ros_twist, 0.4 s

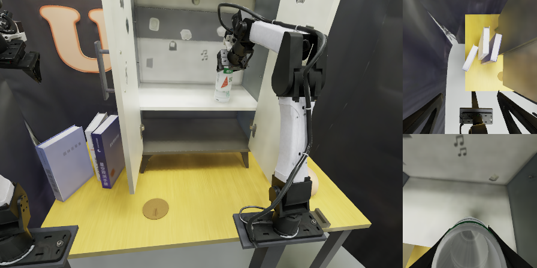R 529 -250 463, 73 10 -67, 12 -99 -1, 59. L 275 357 490, 46 1 -89, 1 -100 -1, 92. Camera -321 -18 683, 84 -15 -52, -14 -99 7

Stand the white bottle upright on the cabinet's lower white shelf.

right_twist: {linear: {x: -0.003, y: -0.002, z: -0.002}, angular: {x: 0.01, y: 0.01, z: -0.01}}
right_gripper: {position: 0.092}
left_twist: {linear: {x: 0.000, y: 0.000, z: 0.000}, angular: {x: 0.00, y: 0.00, z: 0.00}}
left_gripper: {position: 0.092}
